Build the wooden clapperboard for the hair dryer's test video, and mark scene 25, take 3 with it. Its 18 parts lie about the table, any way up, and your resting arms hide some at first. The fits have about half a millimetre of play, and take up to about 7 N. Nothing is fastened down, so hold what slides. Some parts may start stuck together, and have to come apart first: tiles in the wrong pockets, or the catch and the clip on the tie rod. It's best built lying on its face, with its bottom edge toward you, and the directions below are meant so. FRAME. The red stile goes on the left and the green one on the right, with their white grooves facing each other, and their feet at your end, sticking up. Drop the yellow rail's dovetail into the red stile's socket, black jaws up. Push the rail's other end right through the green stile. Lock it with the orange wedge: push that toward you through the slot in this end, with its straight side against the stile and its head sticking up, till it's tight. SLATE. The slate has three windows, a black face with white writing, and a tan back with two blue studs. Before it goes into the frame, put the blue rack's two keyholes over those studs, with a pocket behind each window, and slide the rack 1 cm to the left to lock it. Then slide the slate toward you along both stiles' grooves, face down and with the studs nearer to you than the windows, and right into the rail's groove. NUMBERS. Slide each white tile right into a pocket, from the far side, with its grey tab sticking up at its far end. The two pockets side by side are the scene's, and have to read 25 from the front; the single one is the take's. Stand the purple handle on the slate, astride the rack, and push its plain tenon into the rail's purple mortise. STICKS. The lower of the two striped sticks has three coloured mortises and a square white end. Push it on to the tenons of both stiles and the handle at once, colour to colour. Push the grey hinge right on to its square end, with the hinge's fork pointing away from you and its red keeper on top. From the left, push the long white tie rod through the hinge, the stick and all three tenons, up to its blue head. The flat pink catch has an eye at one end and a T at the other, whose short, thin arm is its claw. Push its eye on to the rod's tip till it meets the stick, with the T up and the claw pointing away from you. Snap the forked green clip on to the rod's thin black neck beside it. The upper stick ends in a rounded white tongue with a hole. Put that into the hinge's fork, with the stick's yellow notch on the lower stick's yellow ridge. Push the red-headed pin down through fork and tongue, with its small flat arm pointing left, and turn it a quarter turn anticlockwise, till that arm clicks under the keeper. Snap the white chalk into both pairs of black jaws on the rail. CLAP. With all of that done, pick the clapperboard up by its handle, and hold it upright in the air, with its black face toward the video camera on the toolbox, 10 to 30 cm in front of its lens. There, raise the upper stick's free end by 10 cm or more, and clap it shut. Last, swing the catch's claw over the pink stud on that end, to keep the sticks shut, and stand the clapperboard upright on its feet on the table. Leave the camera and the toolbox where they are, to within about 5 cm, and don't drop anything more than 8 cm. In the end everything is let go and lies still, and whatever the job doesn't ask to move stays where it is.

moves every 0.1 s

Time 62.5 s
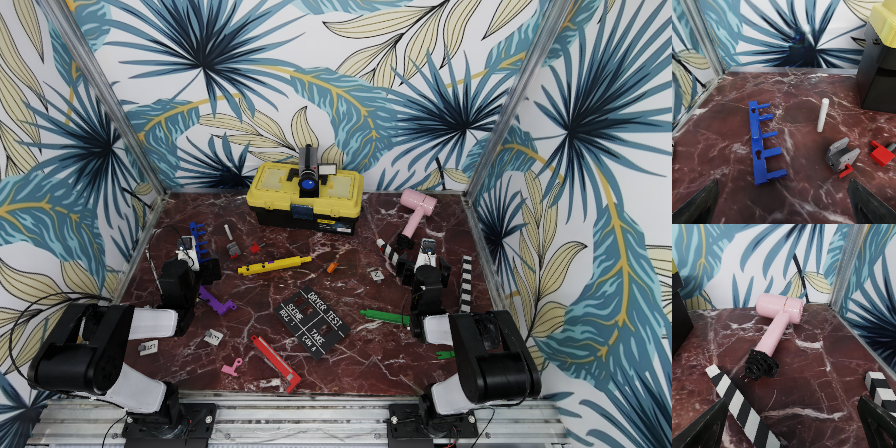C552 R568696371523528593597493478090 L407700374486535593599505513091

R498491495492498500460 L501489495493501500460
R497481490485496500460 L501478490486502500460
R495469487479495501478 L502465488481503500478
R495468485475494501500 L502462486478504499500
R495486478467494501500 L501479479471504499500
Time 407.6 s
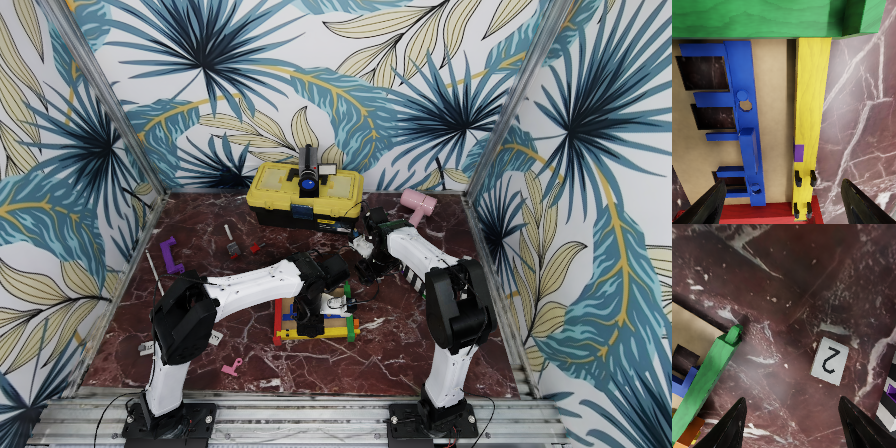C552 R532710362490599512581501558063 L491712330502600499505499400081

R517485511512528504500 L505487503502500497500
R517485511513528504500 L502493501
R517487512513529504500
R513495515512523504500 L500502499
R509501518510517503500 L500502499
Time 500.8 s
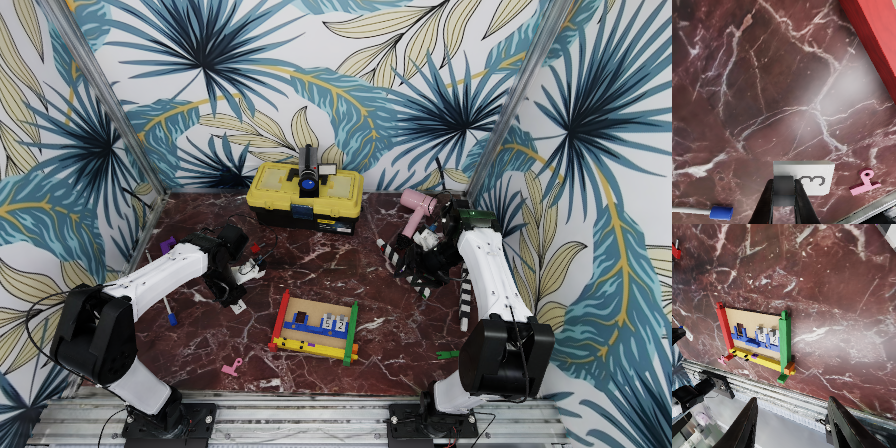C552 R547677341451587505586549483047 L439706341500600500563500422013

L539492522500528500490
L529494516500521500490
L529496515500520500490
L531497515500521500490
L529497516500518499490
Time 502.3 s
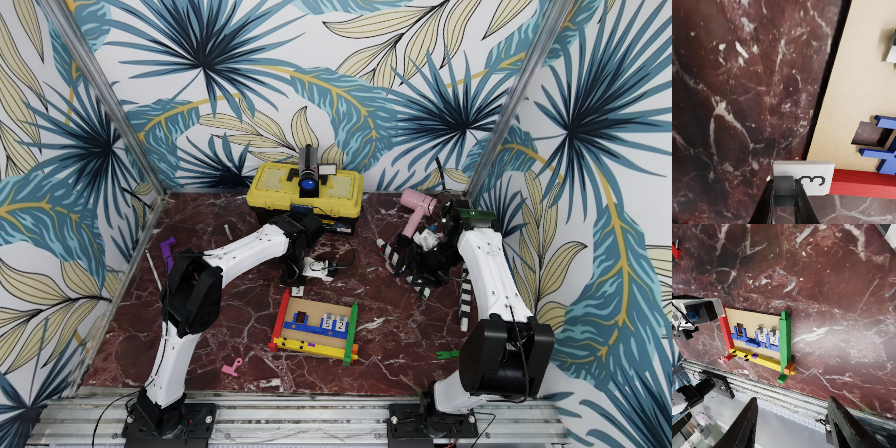C552 R547677341451587505586549483047 L480714357501600501495501400013

L518509497499511500490
L514509494500509499490
L514510493500508499490
L513510493500507499490
L508511492499504499490
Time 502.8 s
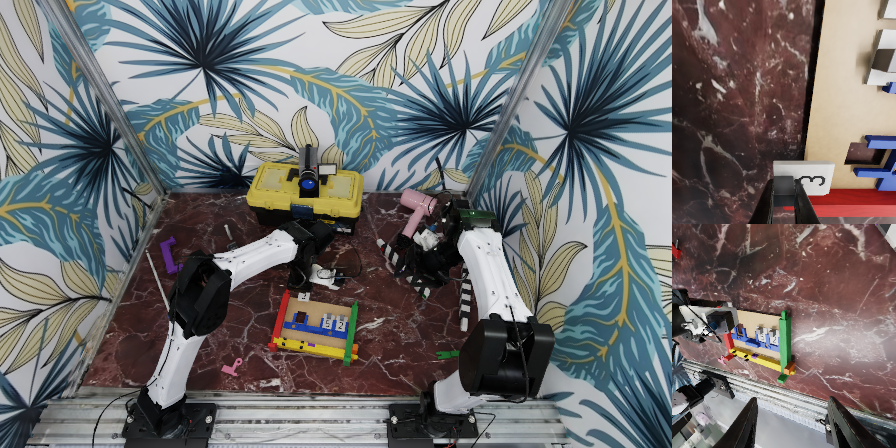C552 R547677341451587505586549483047 L484717354501600500486500401013

L503511493
L501510492
L503506493
L505502494
L506500494501501498490
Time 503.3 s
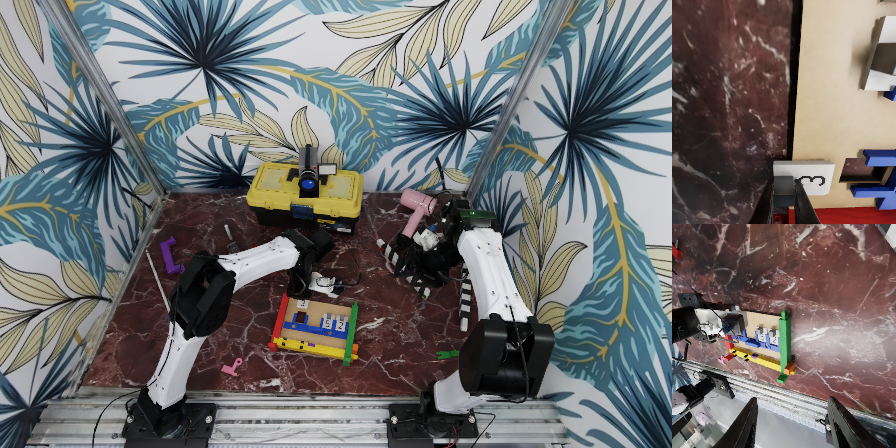C552 R547677341451587505586549483047 L483722351499600499484498401013

L505497496502501497490
L505496496
L505496496
L505496496
L505496496
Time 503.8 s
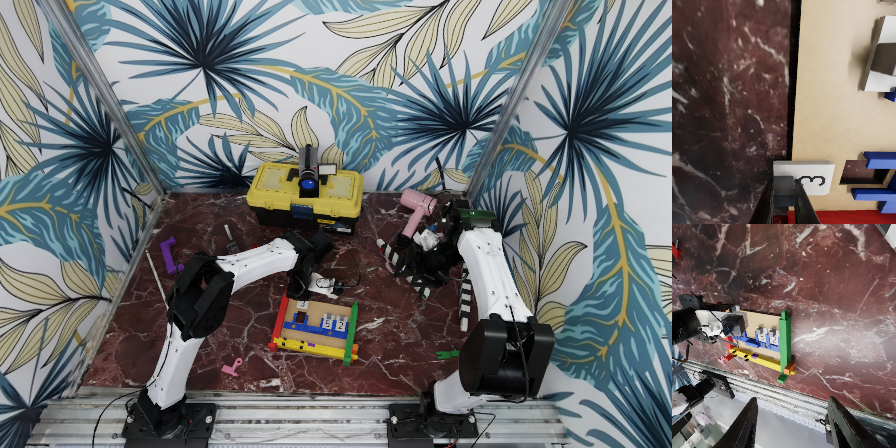C552 R547677341451587505586549483047 L483722351500600500484500401013

L505496496
L504496496
L504496496
L504496497
L503496499
L502497500
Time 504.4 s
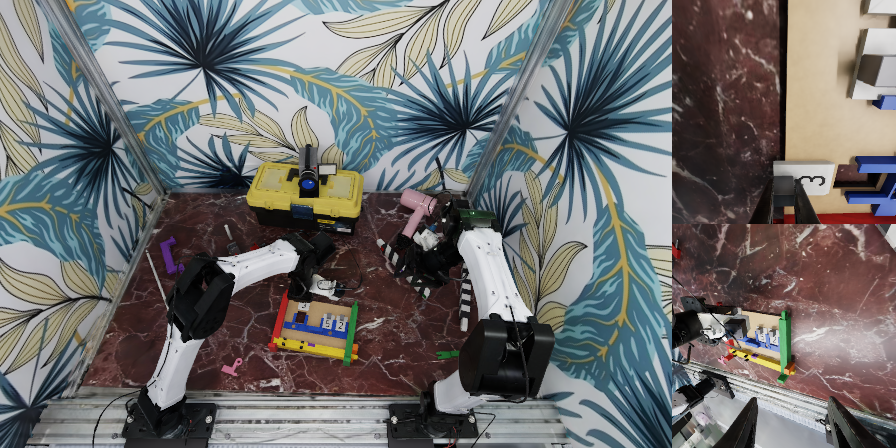C552 R547677341451587505586549483047 L484722350500600500483500401013

L501496501
L500497502
L500497502
L499497502
L499498502
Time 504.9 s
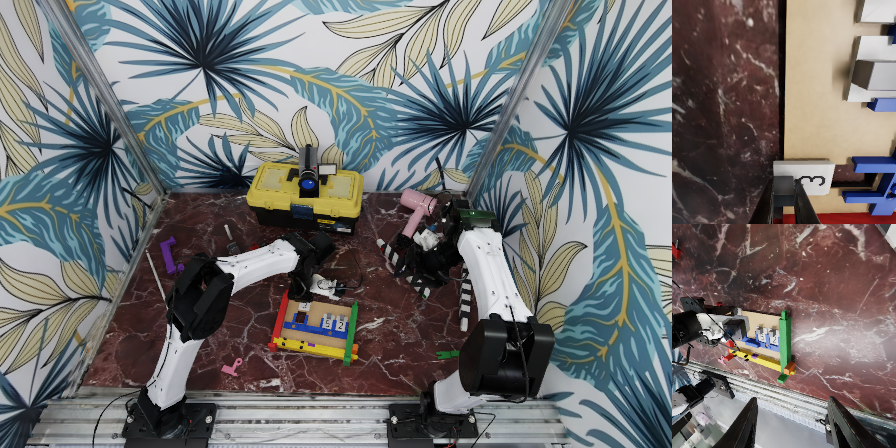C552 R547677341451587505586549483047 L485721350502600500483500401013

L499499502
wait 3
L499501498
L498501496
L497501493499500501490
L498500493
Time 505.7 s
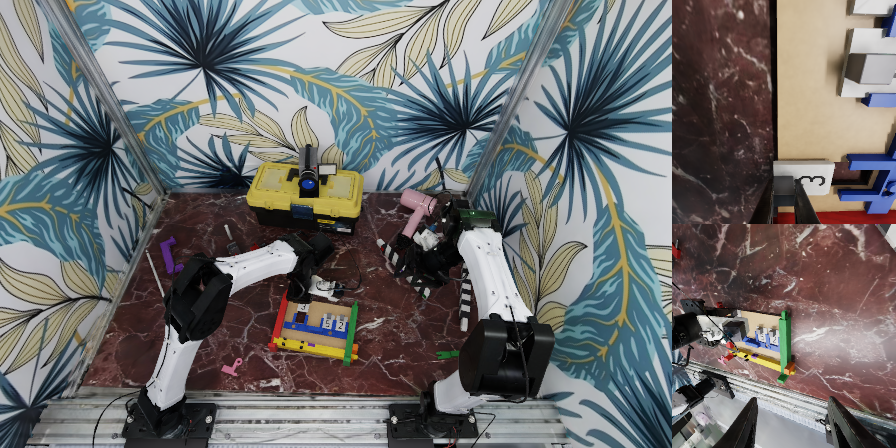C552 R547677341451587505586549483047 L484721349501600499484499401013

L499500496
L500500497
L501500498
L502500498
L502500498
L502500499
hold
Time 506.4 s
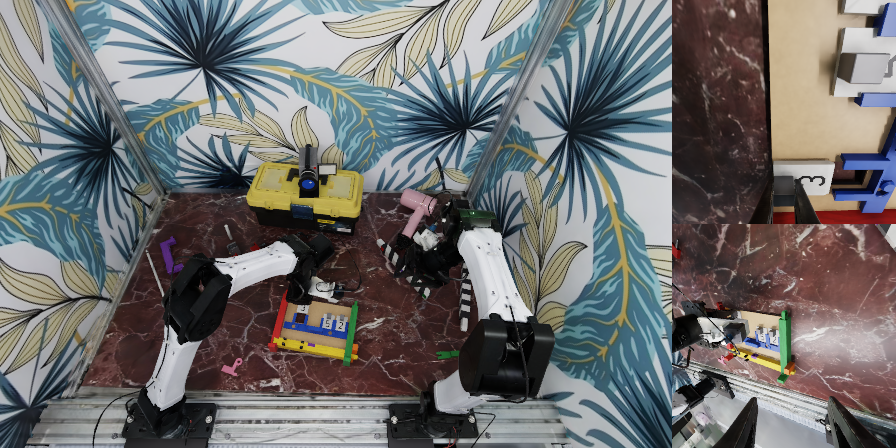C552 R547677341451587505586549483047 L484721348501600499484499401013

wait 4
L501499500
L501499500
hold
hold
hold
L500500500501500500514
L500500501
L500500501
L499500500500500501491
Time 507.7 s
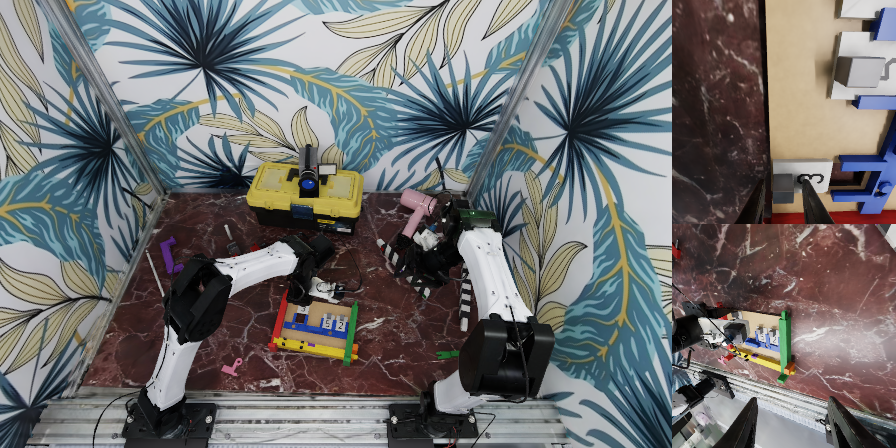C552 R547677341451587505586549483047 L484721347501600499484499401024

L499500500500500501491
L500500500500500500495
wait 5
L499500499
L499501497
L499501496
L498502494
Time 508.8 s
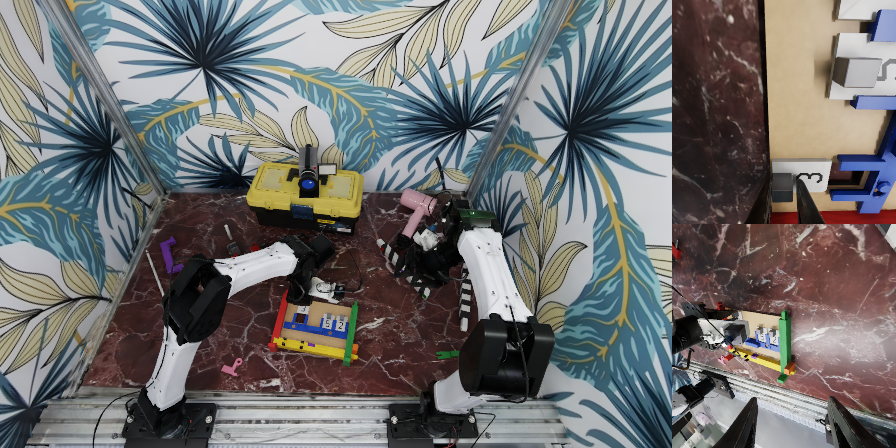C552 R547677341451587505586549483047 L484721347501600499484499401017

L498503492
L497503490
L497503492
L498502495
L498502497
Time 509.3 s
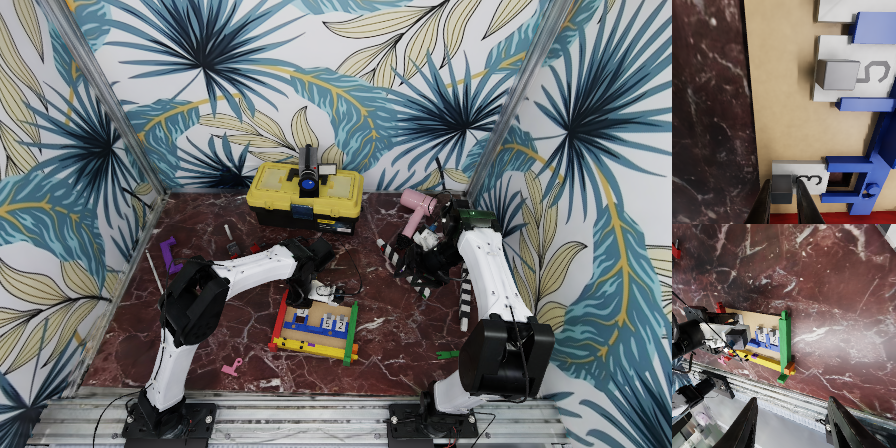C552 R547677341451587505586549483047 L484721345501600499483500401017

L497503497
L497503497
L497502497
L498502498
hold
hold
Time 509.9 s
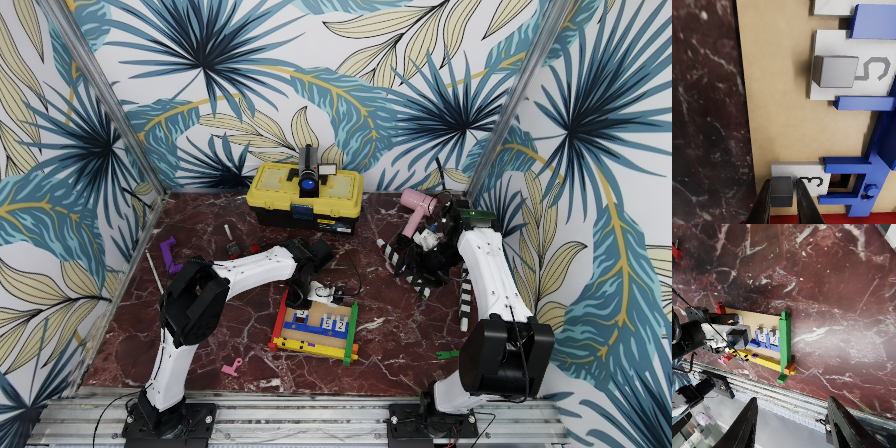C552 R547677341451587505586549483047 L483722344501600499484499401017

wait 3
L500500498
L500500496
L499500493
L499500491
L499500491
L500500492
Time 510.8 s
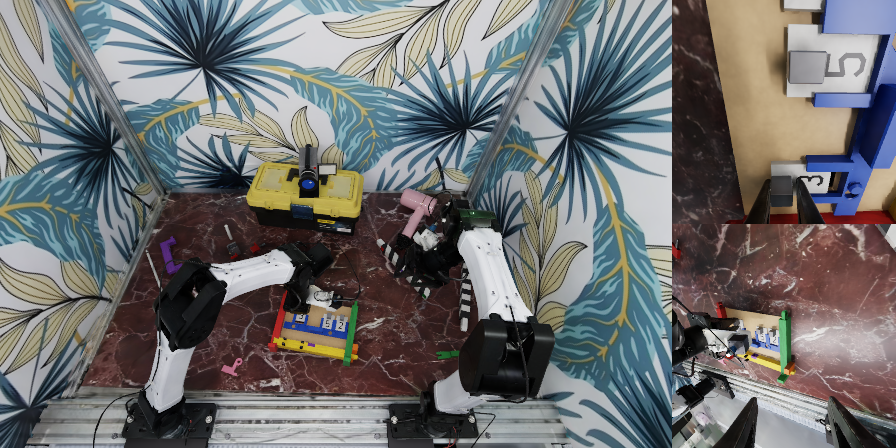C552 R547677341451587505586549483047 L482722341500600499483499401017

L500500493
L500500492
L500500494
L501500497
hold
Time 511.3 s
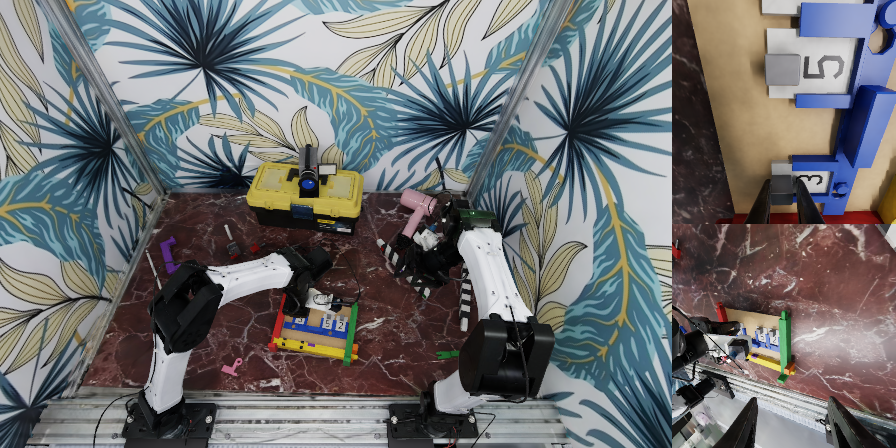C552 R547677341451587505586549483047 L482722339501600499484500401017

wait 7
L501501501
L501501502
L501501502500500501513
L501500502500500501513
L501499502500500501507
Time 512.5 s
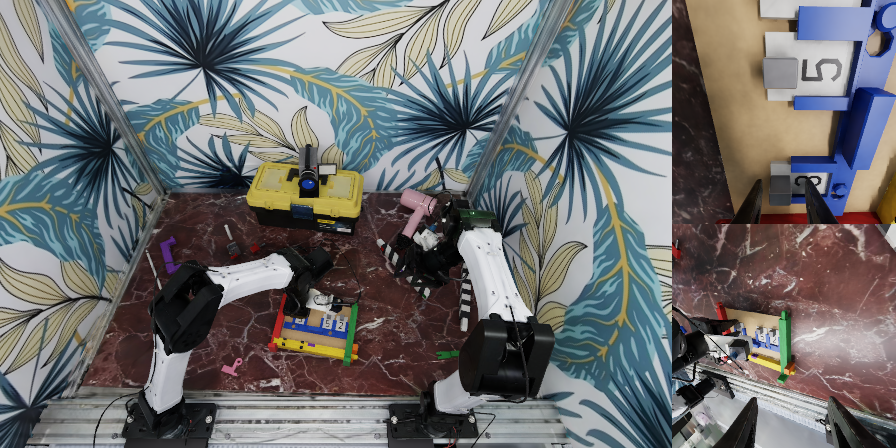C552 R547677341451587505586549483047 L482722339501600500483500401029

L500498503
R491505496501493497488 L500491503
R482510491502486495488 L500485504
R476515487503480493493 L500476504
R474517486504477491500 L500469504
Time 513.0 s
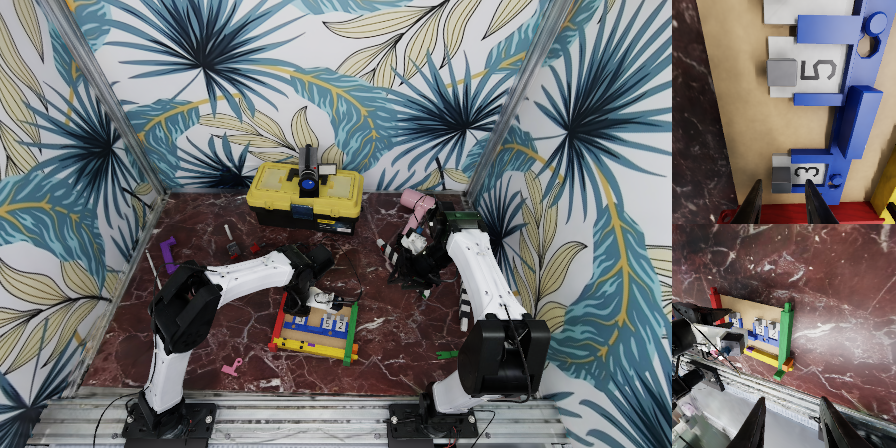C552 R541680338454589498589546494036 L483718339501600499483499401029

R477515488506476491500 L489465504501496499500
R478514489507476491500 L479463505501492498500
R480514490507477491500 L467466506501487496500
R481514491507479492500 L458473507500483496500
R487511494506483493500 L461484504498484497500
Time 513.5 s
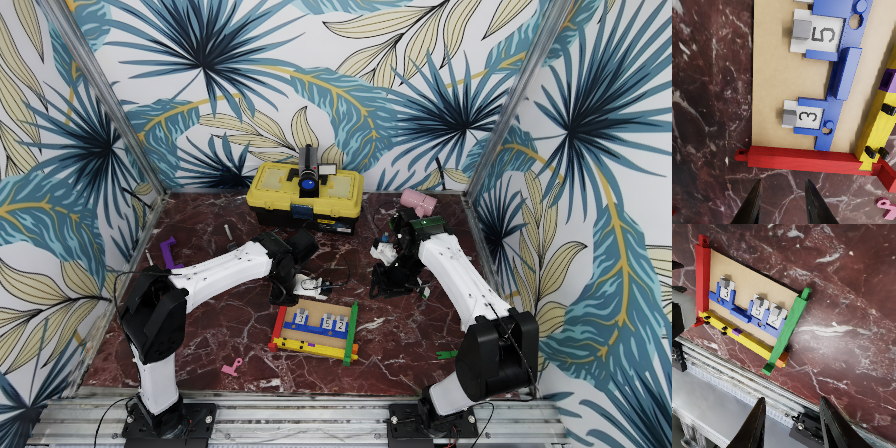C552 R531685333464593490590537523036 L474705342505600503495503400029

R487511495506483493500 L464486503499483496500
R485513494506482493500 L465485502499483495500
R486513494504484494500 L470486502500485495500
R485515494504483494500 L469482504501483494500
R483516495504482493500 L468482502501482493500
